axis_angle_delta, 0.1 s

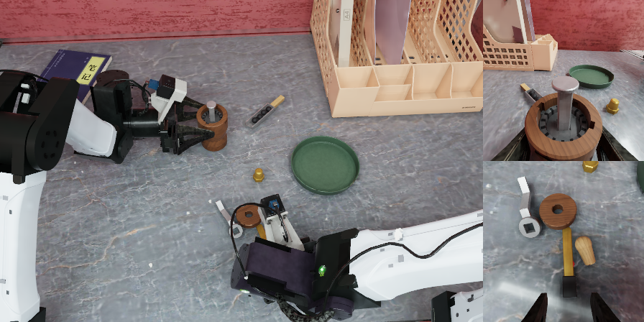R 145 -67 35, 55 15 -82, 28 -96 2, 41. L 421 43 62, 3 -100 -7, -100 -3 2, 60. Camera -117 4 714, 56 -3 -83, -5 -100 0

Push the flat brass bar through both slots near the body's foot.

right position: 0.0 0.0 -1.6; rotation: -0.24 0.80 0.55 1.9; gripper: 4.1
left position: -0.2 -0.3 0.0; rotation: -0.03 0.76 -0.64 0.3; gripper: 1.9
